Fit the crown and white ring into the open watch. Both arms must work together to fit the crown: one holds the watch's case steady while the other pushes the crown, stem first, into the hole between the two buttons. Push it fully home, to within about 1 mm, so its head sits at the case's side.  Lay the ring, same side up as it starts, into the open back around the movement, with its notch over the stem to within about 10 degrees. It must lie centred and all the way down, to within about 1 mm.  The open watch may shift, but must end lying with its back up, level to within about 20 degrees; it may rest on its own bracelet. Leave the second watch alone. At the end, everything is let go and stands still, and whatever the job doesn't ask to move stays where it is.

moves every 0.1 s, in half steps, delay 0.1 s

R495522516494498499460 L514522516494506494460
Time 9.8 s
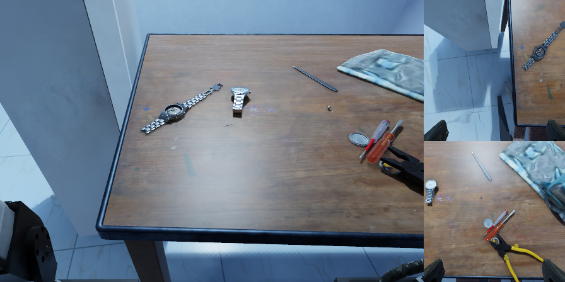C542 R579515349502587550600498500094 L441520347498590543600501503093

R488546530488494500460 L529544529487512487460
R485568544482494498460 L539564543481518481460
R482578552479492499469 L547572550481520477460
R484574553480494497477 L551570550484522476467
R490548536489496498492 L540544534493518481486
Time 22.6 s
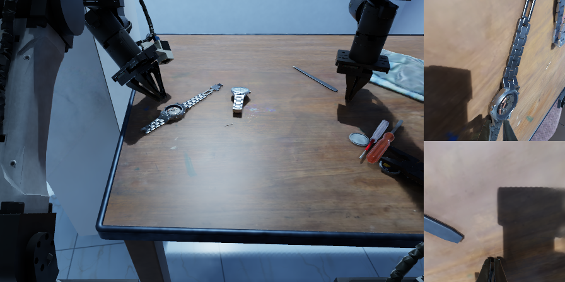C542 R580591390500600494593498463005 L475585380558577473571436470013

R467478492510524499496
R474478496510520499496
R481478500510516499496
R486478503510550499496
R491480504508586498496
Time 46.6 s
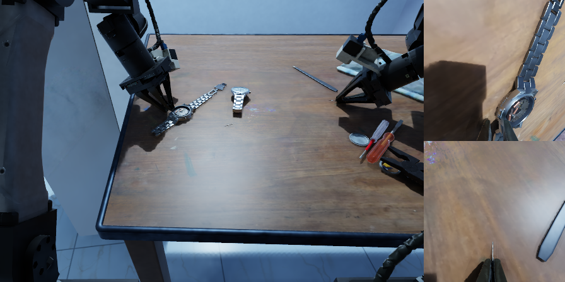C542 R574591388435571526538501593005 L479589376546587483583451474014

L498496499
L498496499
L500496500
L501496498
L501496498
L501496498
L501496498
L501496498
hold
L502496501
L501496503
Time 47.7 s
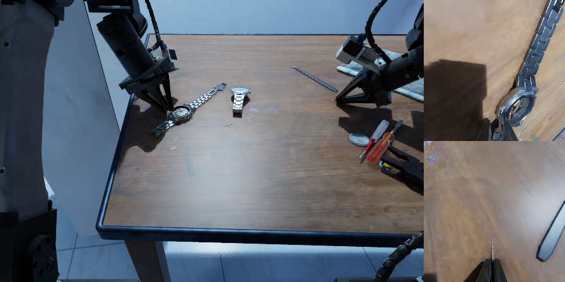C542 R574591388435571526538501593005 L479589375546587482583451474014

L501498503
L502498504
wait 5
L503500502
L505498503
L508500502
L508502502
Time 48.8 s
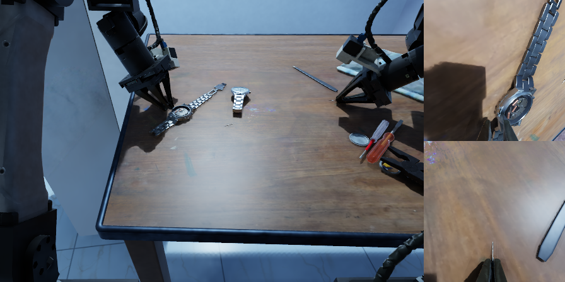C542 R574590388435571526538501593005 L479588376546587483583451474014

L509504501
L512506500
L510506499
L508508498
L505508499
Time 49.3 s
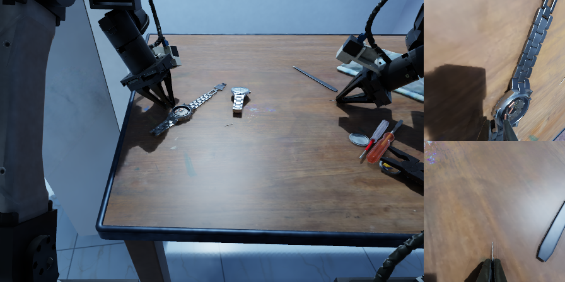C542 R574590388435571526538501593005 L480588376546587484583451473014

L503508499
L503508499
L503508499
L503508499
L503508499
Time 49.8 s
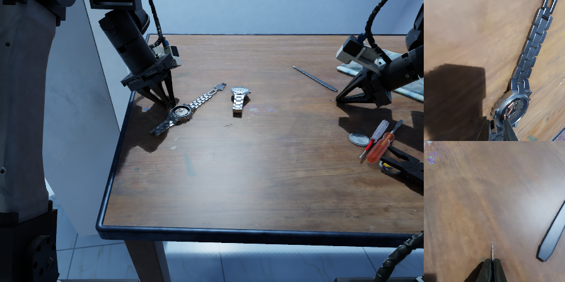C542 R574590388435571526538501593005 L480588376546587484583451474014

L501508498
L501508498
L499508497
L499508497
L499508497
L499508497
L499506497
L499504497
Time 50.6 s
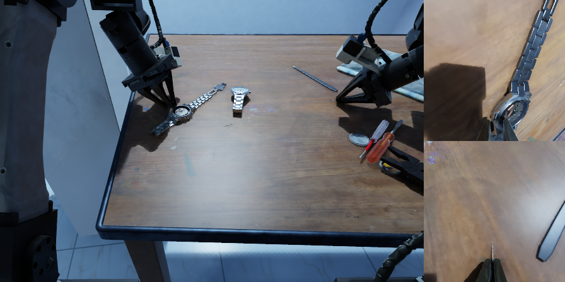C542 R574590388435571526538501593005 L480589377546587484583451474014

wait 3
L501500498
L501502498
L504502498
L504504498
L504506498
L502506497
L500506496
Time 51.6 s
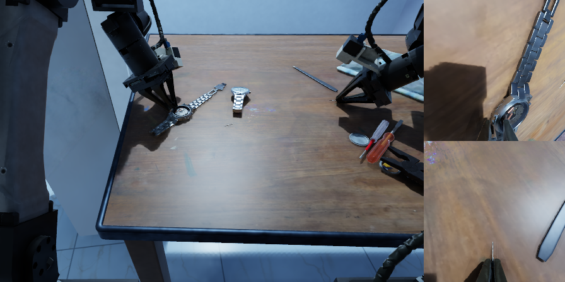C542 R574590388435571526538501593005 L481589377546587484583451474014

L500506496
L500506496
L500504496
L500502496
hold
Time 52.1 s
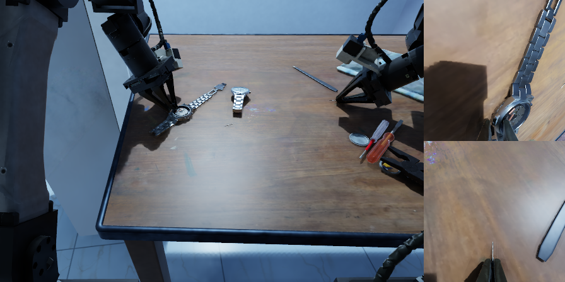C542 R574590388435571526538501593005 L481589376546587483583451474014

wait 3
L500500500
hold
L502500501500500500492
L502500501500500500492
hold
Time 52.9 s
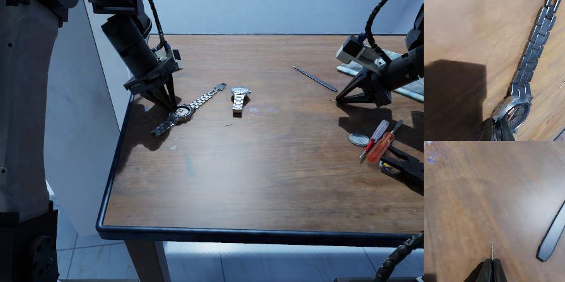C542 R574590388435571526538501593005 L481590376547587483583450474009

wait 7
R487480494
R476458490500502500496
R454448479502506501496
R431446467501508503496
R420456465501510505496
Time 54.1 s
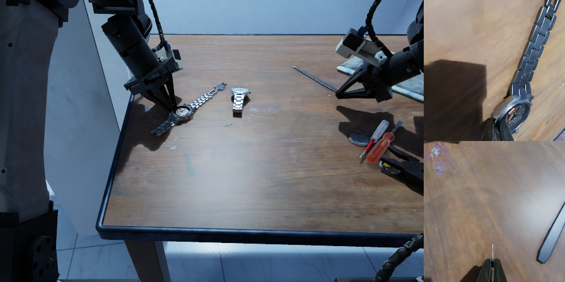C542 R571585386435571528539500592005 L481590376547587483583450474008

R419470472501512505496
R421480475501516505496
R424484479503516507496
R423488481504516505496
R424490486507518504496
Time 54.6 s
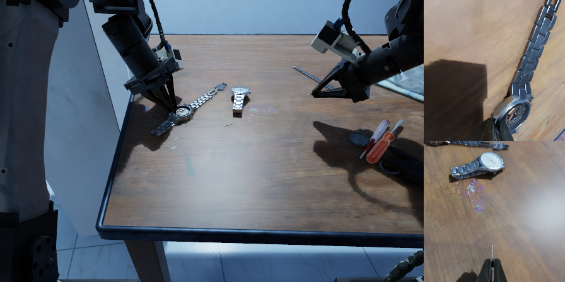C542 R553580377434569530543502590005 L481590376546587483583451474008

R427494486505518503496
R427496488506520501496
R430498492507522500496
R431500493507522500496
R431502498509524501496
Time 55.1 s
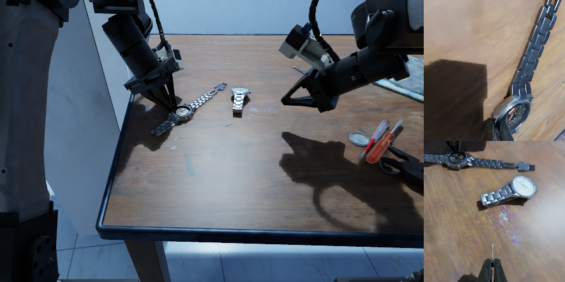C542 R536579369433567533547504588005 L481590376546587483583451474008

R432504500511524502496
R433504502511526502496
R432506503512526503496
R430504507514526504496
R433504510514526504496
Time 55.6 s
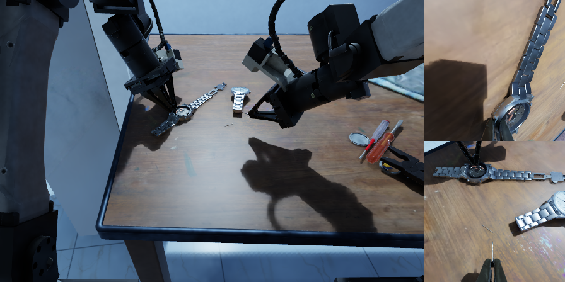C542 R520583362434566536552505585005 L481590376546587483583451474008

R437508518514526504496
R446514523512526503496
R458522523510524504496
R469522521508522502496
R476516520509518501496
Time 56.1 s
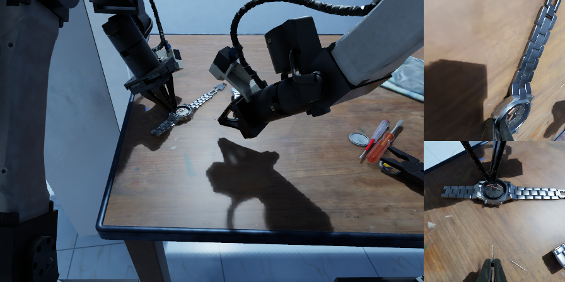C542 R506585361436564542557503582005 L481590376546587483583451474008

R487510520509516501496
R489508522509514501496
R490508524509512501496
R487508525509510501496
R484508526509508501496
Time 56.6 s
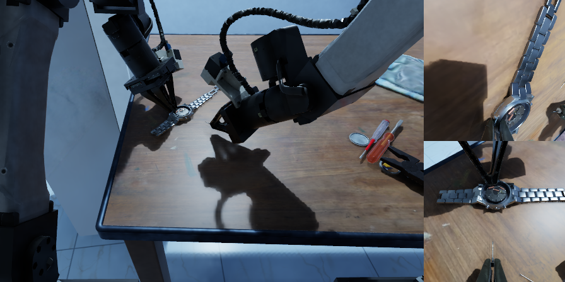C542 R503588361437564544560504580005 L481590376546587483583451474008

R481500531511508502496
R480498532511508502496
R485496528511508502496
R492496525511508502496
R495496523511508502496
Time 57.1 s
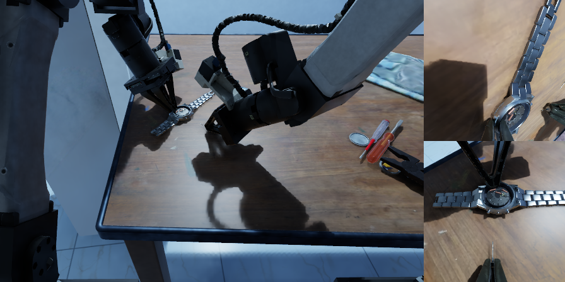C542 R500590362437564545560504580005 L481590376546587483583451474008

R496496521509508501496
R496496521509508501496
R497496520509508501496
R497496517509506501496
R497494512506504501496
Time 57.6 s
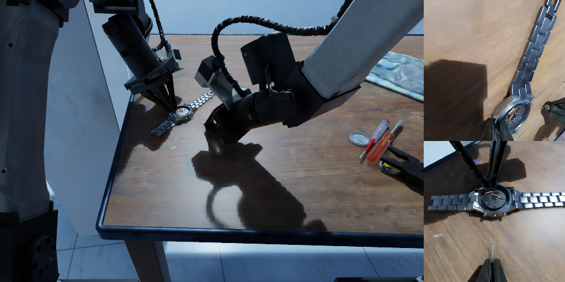C542 R500590364438563547562502578005 L481590376546587483583451474008

R498494508
R500496504
hold
hold
hold
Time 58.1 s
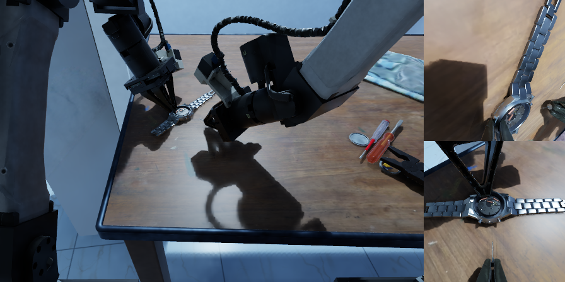C542 R500589365439562550563500577005 L481590376546587483583451474008

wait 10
R496502500500498500496
R492502502500496500496
R487502506500494500496
R484500507500492500496
R484500507501494498496
R485502505
R487502502
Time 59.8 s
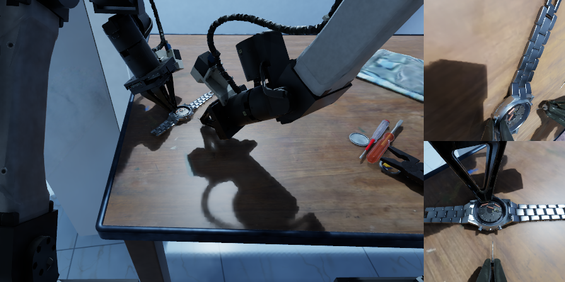C542 R498589367438562548562501578005 L481590376546587483583451474008

R488502500
R494502499
R496502500
hold
hold
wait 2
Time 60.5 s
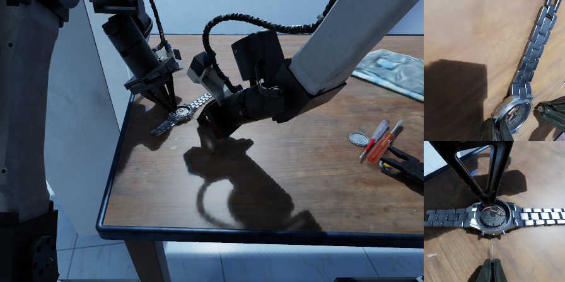C542 R496590367437562547561501579005 L481590376546587483583451474008

hold
hold
hold
R501500503
R500500504
R498500503
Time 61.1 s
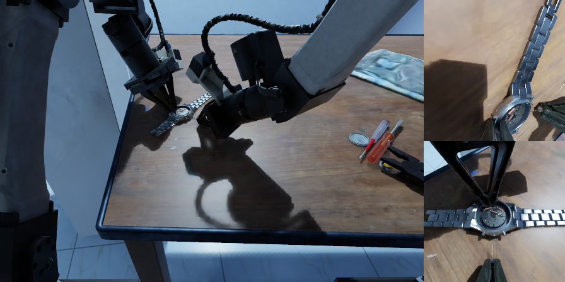C542 R496590367438562547561500579005 L481590376546587483583451474008

R498498503
hold
hold
hold
hold
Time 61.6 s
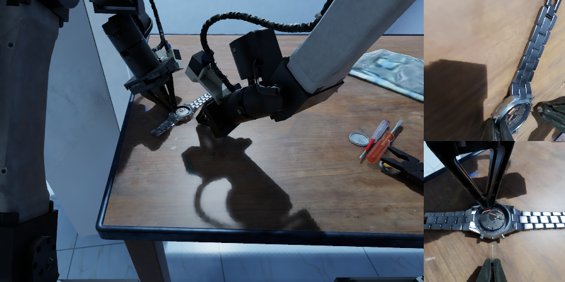C542 R495590368438562548561500579005 L481590376546587483583451474008

R496500502
R495500504
R494500506
R495500504
R495502504
R493502503
R493502503
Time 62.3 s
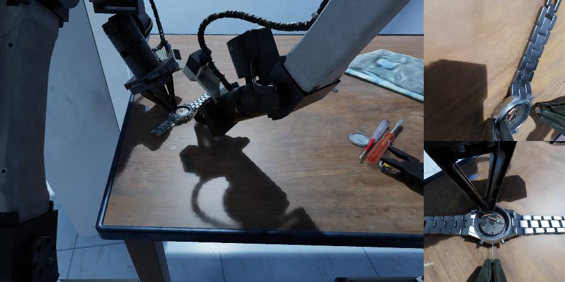C542 R494590368438562548561500580005 L481590376546587483583451474008

R493500503
R495500504
R494500506
R494502506
R491502506
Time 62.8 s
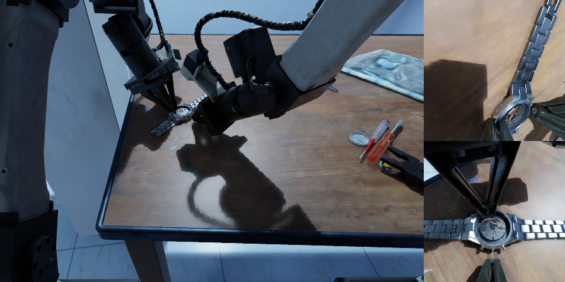C542 R493590369438562548560500580005 L481590376546587483583451474008

R492502505
R492500505
R494500506
R493498507
R491500506
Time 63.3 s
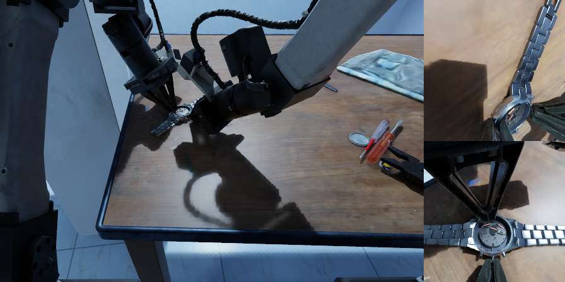C542 R492590370438562547560499580005 L481590376546587483583451474008

R491500506
R495500504
R495500504
R496500502
R496500502
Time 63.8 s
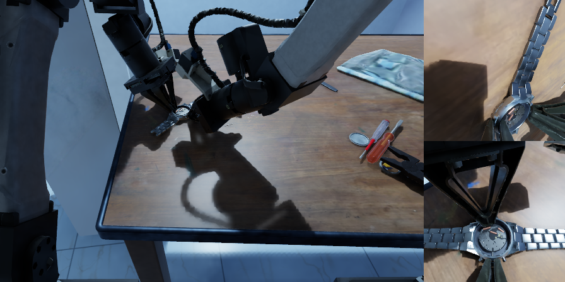C542 R491590371438562547560499580005 L481590376546587483583451474008

R496500502
R495500501
R496500502
R497500501
R500500500
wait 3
R500500500500500500514
R500500500500500500507
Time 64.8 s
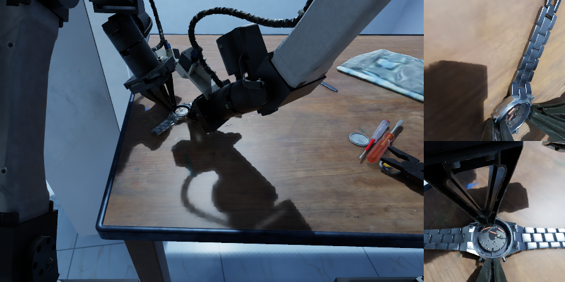C542 R491590371438562548561500579006 L481590377546587484583451474008

hold
L500500496
L500500496
R500496500 L500500496
L500500496
R500496500 L500500496
L502500497
R504496498 L502500497
R508496495 L502500497
R512496491
R517494487
R517494487
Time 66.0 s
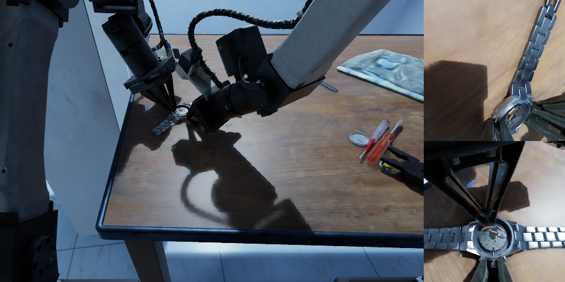C542 R491590371438563547561500579012 L481590377546587484583451474008

R522486483
R525478482
R522480483
R517482492
R513492494
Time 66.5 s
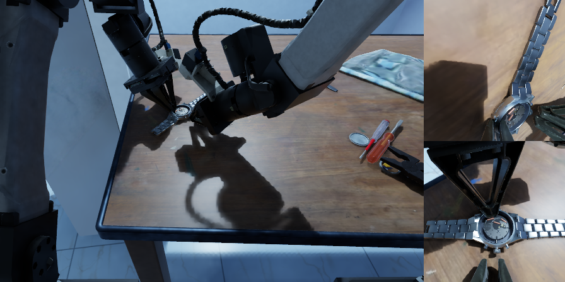C542 R493589369438562548561500579012 L481590377546587484583451474008

R514498492
R514498492
R514498492
R510496495
R505496496
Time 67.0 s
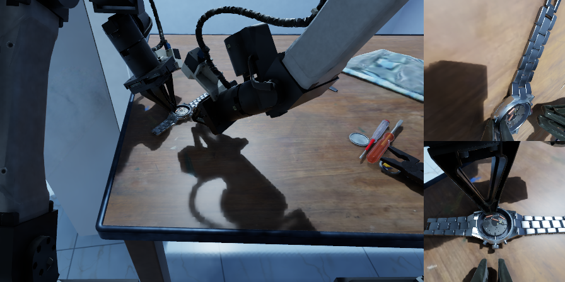C542 R494588368438562547561501579012 L481590377546587484583451474008

hold
hold
hold
hold
hold
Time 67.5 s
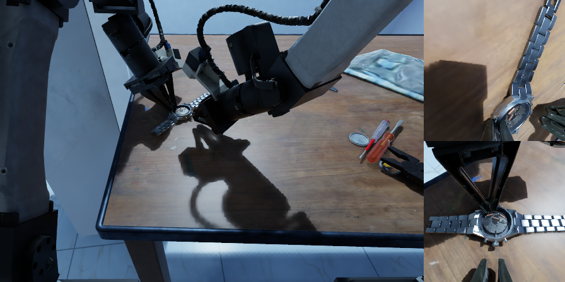C542 R494588368438563547561500580012 L481590377546587484583451474008

R519482495 L499500497500500500506
R541466490 L499500497500500500506
R564456483500502493540 L498500499502500501505
R573456481497502486540 L498498503
R572468474492500479540 L497496505
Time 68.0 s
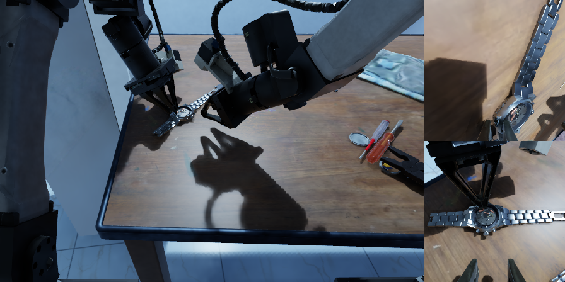C542 R501582367439562549562499578040 L481590376547587483583450475013

R579486466487500471537 L497496505
R585500461484502465528 L497496505
R588504460482502463511 L497496505
R593506463483504459500 L497494505
R596502465483506459500 L497494505
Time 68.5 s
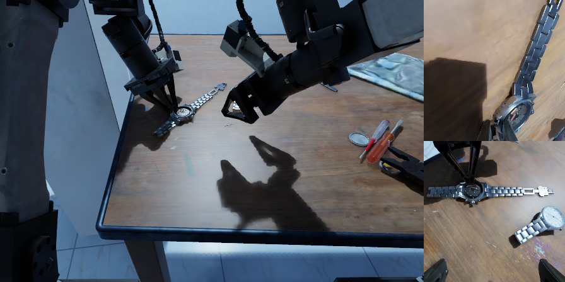C542 R516575362449572548563493578087 L481590376547586483583450475013

R593498470485506460500 L499492506
R595492471487506459500 L499488506
R597492472487506459500 L498486508
R595494471487504459500 L499482509
R597494472486504458500 L499476509
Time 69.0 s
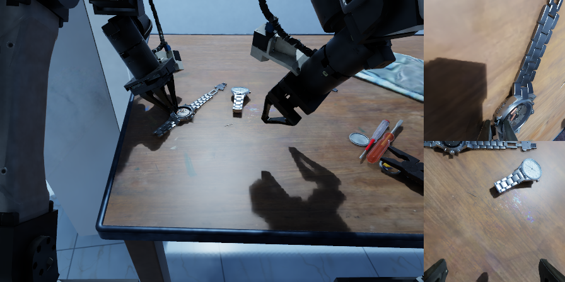C542 R534573357468584544563485576087 L481590376547586483583450475013

R598494471486504458500 L500472512
R596494470487504459500 L499466513
R597494468487504459500 L501458517
R599496469487504459500 L504450521
R597496472487504459500 L506448520
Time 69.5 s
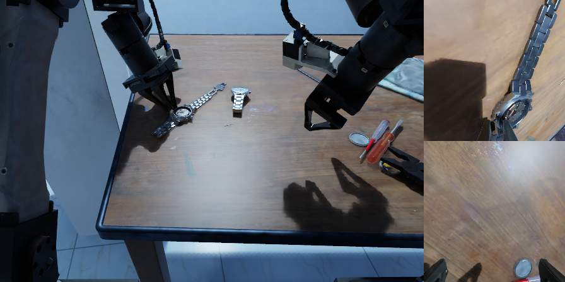C542 R551572351488592538562476575087 L481588376545587482584451475013

R598498473487504459500 L494430513510496499526
R598498473487504459500 L479416504516494500526
R597500472489504460500 L469400497521490501515
R595508471489502465500 L453386492527490502500
R594518469489500468500 L438386490531488503500
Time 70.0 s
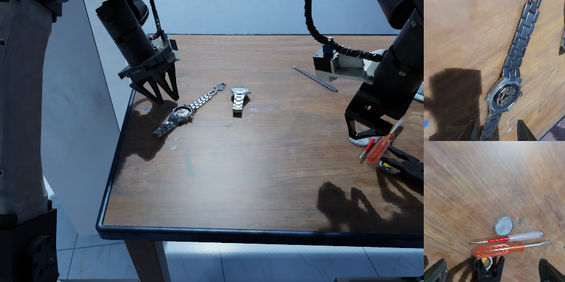C542 R568572347509594534559468574087 L479581375544588484585453475039

R592530465487500471500 L429400485528488503500
R568534473489498479500 L426416478528490503500
R548532487495496485500 L425424480528492503500
R533532496496496491500 L426428478530494504500
R522524499497496493500 L428428484532494505500
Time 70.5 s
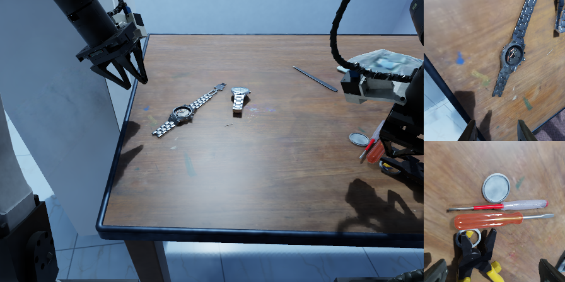C542 R582577342520594529557465575087 L465569369543590497588457478039

R513514501 L436434486530496504500
R506510501 L446440493528498503500
R504510498 L455446496524500503500
R505510496495502497500 L464452497521500504500
R504512493495502497500 L471454494520500503500
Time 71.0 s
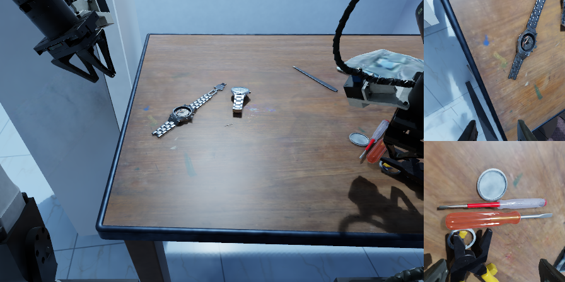C542 R583578342521593531555463575087 L453563365541591507589461477039

R503510495 L476454493516500500500
R503508495 L479454496515500502500
L480456497513500501500
L482456498513502501500
L481454500515500502500
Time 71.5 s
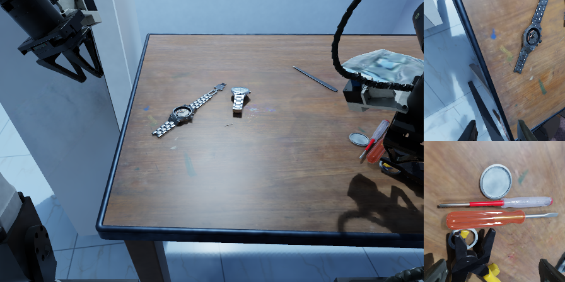C542 R584579342522593529555464575087 L449562362541591508590462477039

L484452504515500502500
L489454507516500500500
L492454509518500502500
L493454512518500502500
L494454513518500502500
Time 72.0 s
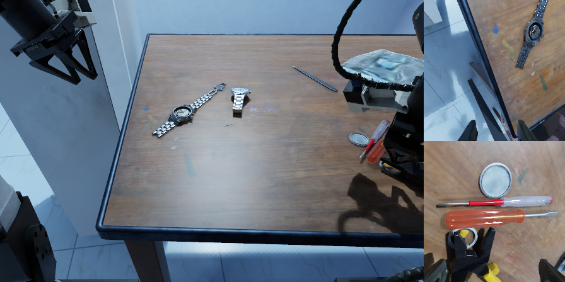C542 R584579341523593529555464575087 L447562361541591507589461477039

L494454513518500502500
L497458512515498502500
L499470509512498500500
L504486505
L503500502
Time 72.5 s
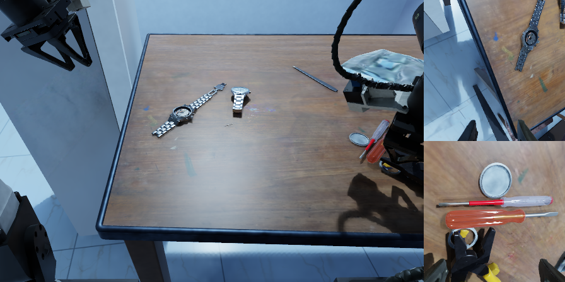C542 R584579341523593529555464575087 L446556362539591514590465474039

L503502502
L502504501
L501504503
L501504503
L499504502
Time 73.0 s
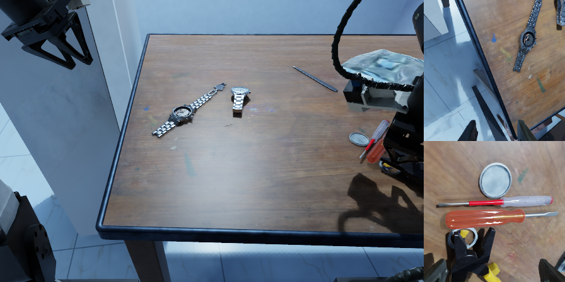C542 R584579341523593529555464575087 L446556362540590514590464474039

L499504502
L499504502
L499504502
L499504502
L499504502
L499504502
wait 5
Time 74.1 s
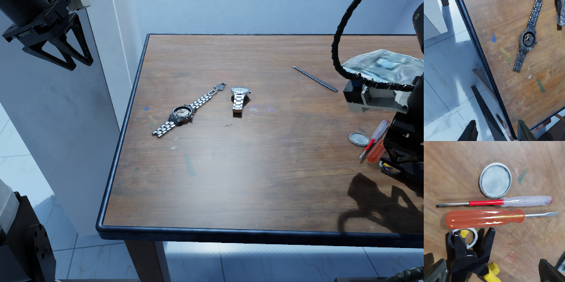C542 R584579341523593529555464575087 L446556362540590514590464474039

R498498499504502498500
R499496497509504494500
R500496496515508488500
R501490498521512485500
R504494505522514483500
R508496510522516483500
R511498513517512487500
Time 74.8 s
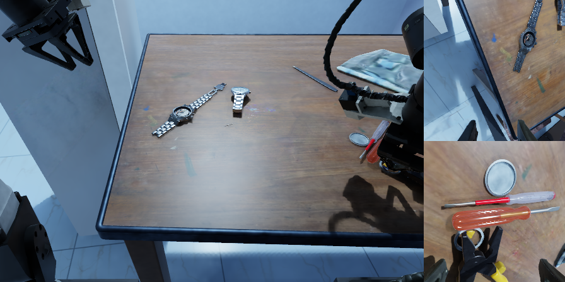C542 R583581339529590533555456571087 L446556362540590514590464474039

R511496513515508491500
R509492515511506493500
R506490513509504496500
R504488512507502497500
R504490509507500497500
